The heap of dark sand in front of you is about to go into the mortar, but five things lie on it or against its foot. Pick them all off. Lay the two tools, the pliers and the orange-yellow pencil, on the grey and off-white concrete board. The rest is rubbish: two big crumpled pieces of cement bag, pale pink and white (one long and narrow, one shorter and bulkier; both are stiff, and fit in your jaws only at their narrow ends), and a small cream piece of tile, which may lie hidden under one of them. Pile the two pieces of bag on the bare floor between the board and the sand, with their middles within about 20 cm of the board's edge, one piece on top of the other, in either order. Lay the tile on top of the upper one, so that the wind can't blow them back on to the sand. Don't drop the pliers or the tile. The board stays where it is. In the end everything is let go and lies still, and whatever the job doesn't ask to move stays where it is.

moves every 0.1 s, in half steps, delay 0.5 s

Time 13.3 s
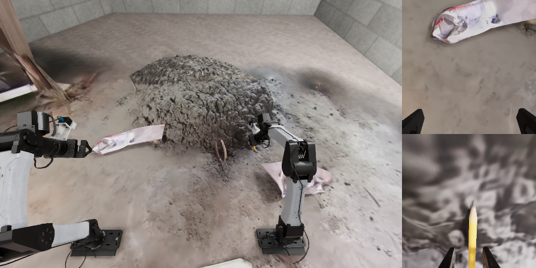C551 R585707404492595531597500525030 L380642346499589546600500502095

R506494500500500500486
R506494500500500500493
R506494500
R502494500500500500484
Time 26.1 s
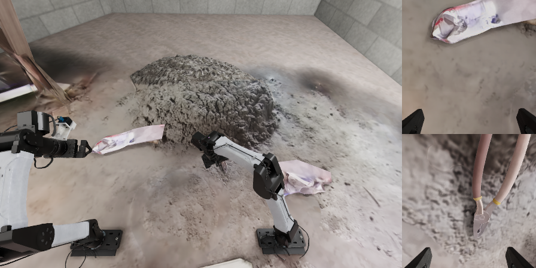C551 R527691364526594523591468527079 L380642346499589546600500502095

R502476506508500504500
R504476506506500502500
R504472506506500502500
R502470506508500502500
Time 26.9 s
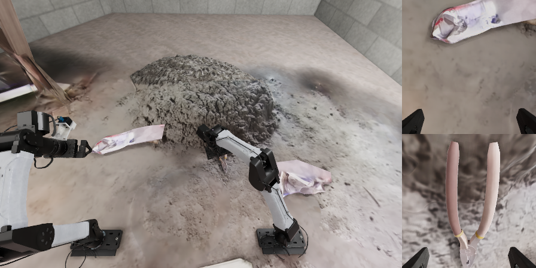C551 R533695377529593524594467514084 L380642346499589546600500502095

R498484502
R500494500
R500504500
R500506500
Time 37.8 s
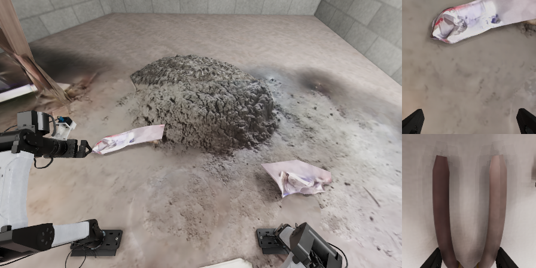C551 R522704226494600499462499592056 L380642346499589546600500502095

R510502505
R508498502
R513468511502500494500
R521438517507500490500
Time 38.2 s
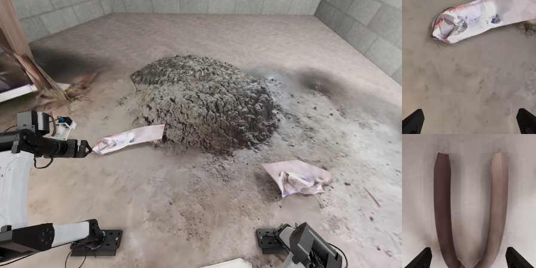C551 R523704226494600498461499592079 L380642346499589546600500502095

R513410547504510492500
R500388570500518498500
R492400614500532500506
R488420644502544500506
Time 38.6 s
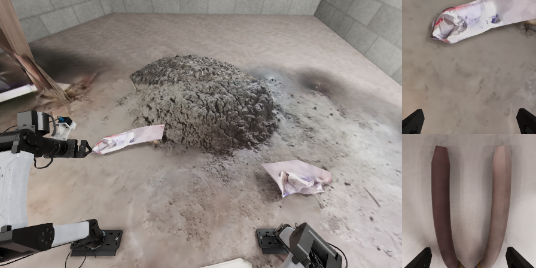C551 R524705226496600499461499592079 L380642346499589546600500502095

R493442658502550496506
R501456660504552492500
R513462659503552490505
R519462657503552490500
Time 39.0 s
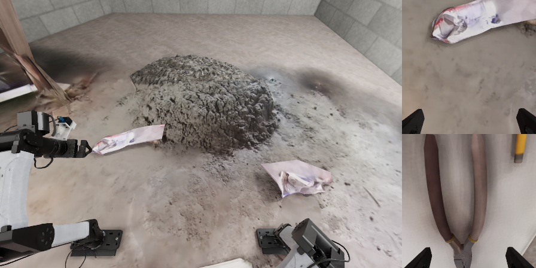C551 R524695232499600500466500594080 L380642346499589546600500502095

R528460654500554492500
R532456652500554494500
R540452648500556496500
R544450645500556498500
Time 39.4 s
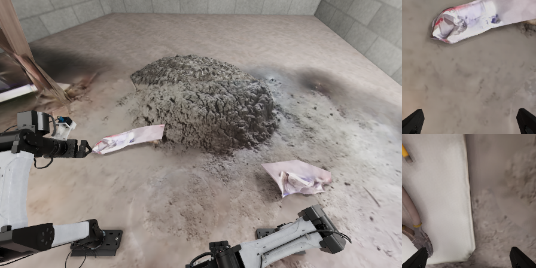C551 R519687258499600500496500600088 L380642346499589546600500502095

R560452640500558498504
R571456636500558498500
R583458629498558496500
R591460623498558498500
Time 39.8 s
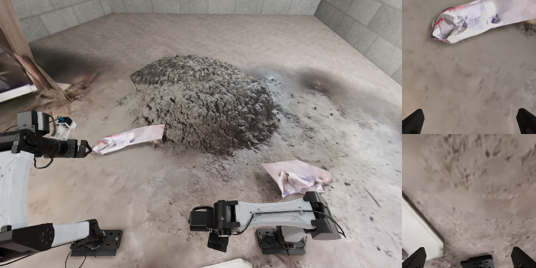C551 R522685282505600500525499597090 L380642346499589546600500502095

R604466614498558496500
R612472604496558496500
R623478593494558496500
R628482585494558496500
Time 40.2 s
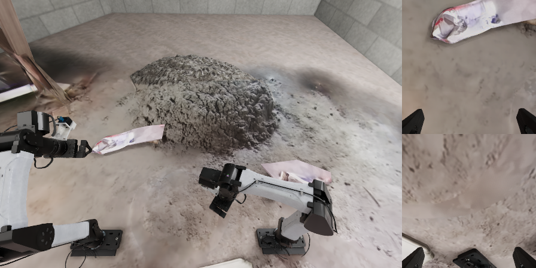C551 R531680311506600497561499579094 L380642346499589546600500502095

R636486572492558496500
R639488562492558498500
R646490548494558498500
R648492538494558498500
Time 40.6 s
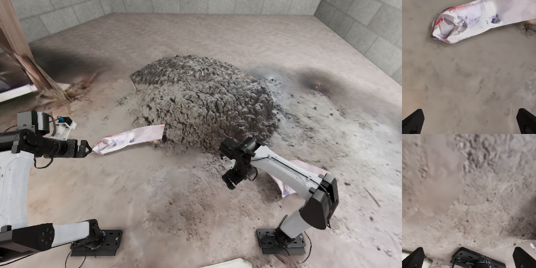C551 R548676332505600495585499552094 L380642346499589546600500502095

R651496524494558500500
R653498518494556500500
R656502505492556502500
R654504496492554502500
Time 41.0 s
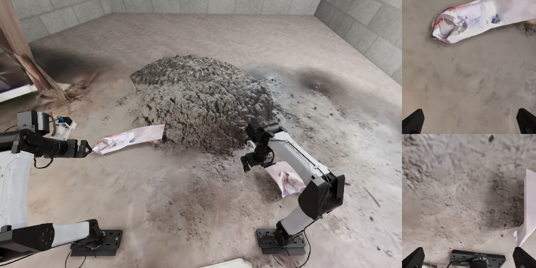C551 R571675346503600491598499518094 L380642346499589546600500502095

R651506484492552502500
R649508478494552504500
R646510468492550504500
R644512460492548506500
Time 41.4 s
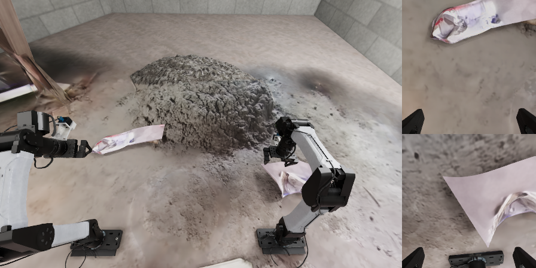C551 R598676351499599488598499482094 L380642346499589546600500502095

R643514456492544508500
R641514454492542508500
R630506463496536504500
R616498468500530502500
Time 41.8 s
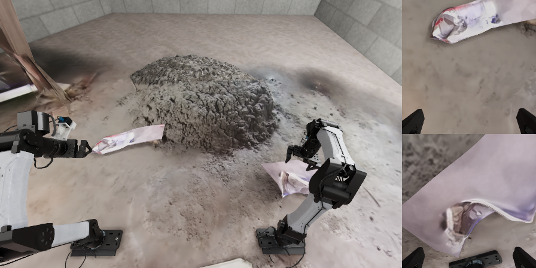C551 R622679350495599486589499455094 L380642346499589546600500502095

R565492480500516502500
R523488485498506504500
R490490491496498506500
R486492493496498506500
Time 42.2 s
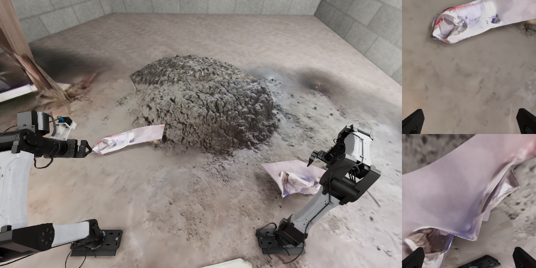C551 R652683344488598487570499429094 L380642346499589546600500502095

R490492495
R490492497
R492494500
R492498498
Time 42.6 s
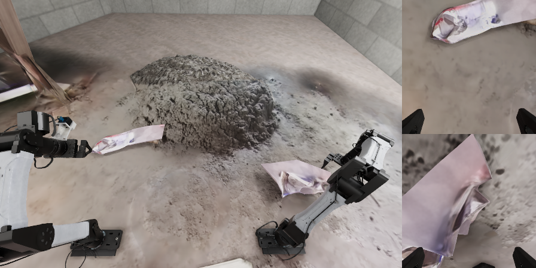C551 R665684341489599490562499422094 L380642346499589546600500502095

R494500498
R494500496
R496500496
R496500496
